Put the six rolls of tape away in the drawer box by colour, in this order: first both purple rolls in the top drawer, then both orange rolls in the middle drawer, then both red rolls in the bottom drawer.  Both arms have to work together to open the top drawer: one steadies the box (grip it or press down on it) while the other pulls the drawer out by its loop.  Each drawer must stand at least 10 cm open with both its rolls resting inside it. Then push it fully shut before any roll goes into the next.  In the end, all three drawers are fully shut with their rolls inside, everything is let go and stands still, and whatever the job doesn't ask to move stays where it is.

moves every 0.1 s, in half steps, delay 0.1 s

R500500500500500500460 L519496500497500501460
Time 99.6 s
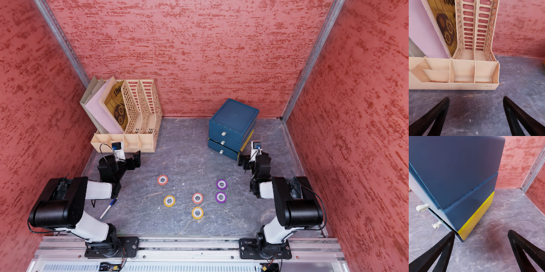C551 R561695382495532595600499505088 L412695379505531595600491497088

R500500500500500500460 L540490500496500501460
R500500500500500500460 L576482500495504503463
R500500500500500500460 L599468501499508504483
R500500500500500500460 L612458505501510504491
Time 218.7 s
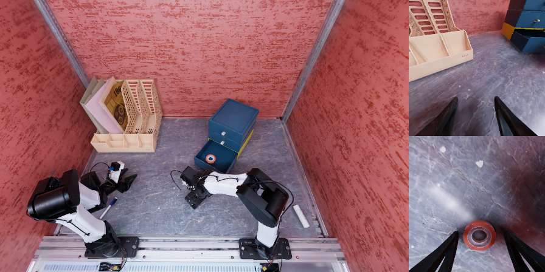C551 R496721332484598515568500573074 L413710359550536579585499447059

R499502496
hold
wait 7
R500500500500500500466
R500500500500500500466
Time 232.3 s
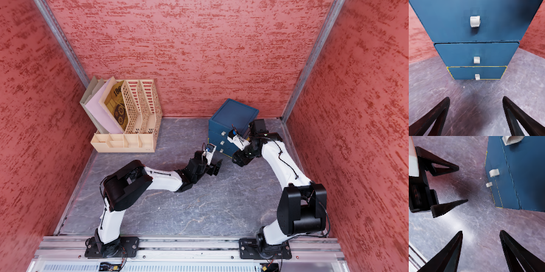C551 R542683365467589532571501570061 L516697375549536579585502447086

L498496493
L497504495
L497508495
L497508495
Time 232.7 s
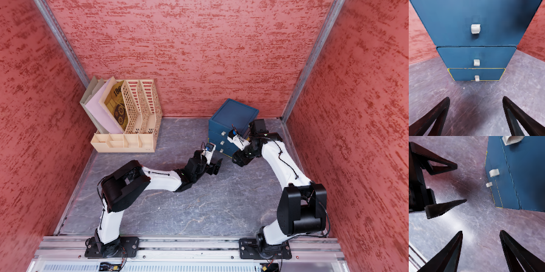C551 R542683365467589532571501570061 L516696375549536579585501447086

L499506496
L499506496
L499506496
L499506496
L499506496
L499504496
L499504497
hold
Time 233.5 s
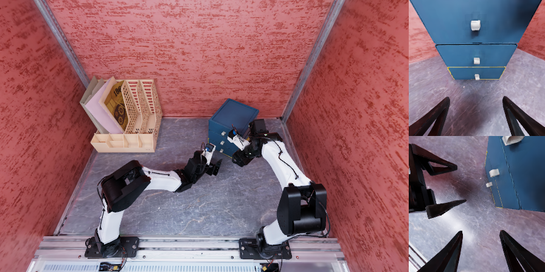C551 R542683365467589532571501570061 L515697375549537579585501447086

hold
hold
hold
hold
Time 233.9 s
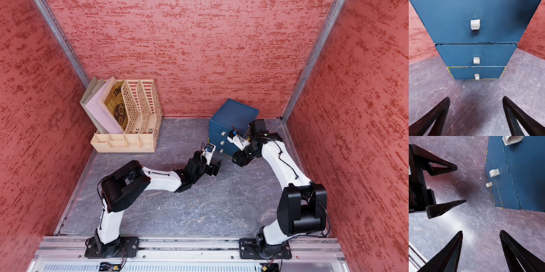C551 R542683365467589532571501570061 L515697375549537579584501446086

hold
hold
hold
hold
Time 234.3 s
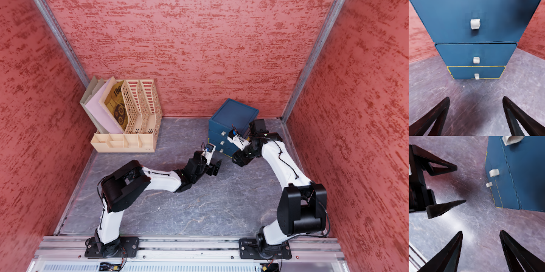C551 R542683365467589532571501570061 L515697375549537579584501446086

hold
hold
hold
hold
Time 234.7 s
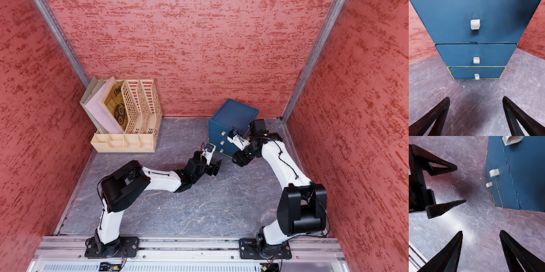C551 R542683365467589532571501570061 L515697375550537579584501446086

done
